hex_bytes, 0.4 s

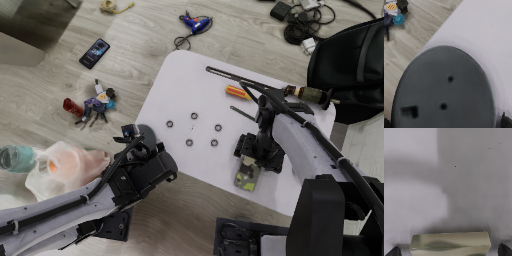R 135 653 61, -9 96 -25, 92 -1 -39, 79. L -188 653 105, -16 75 64, 97 0 24, 92. Camera 667, -6 97 24, 100 6 0

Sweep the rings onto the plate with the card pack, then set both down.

80080080080080080026880280680B800800800000
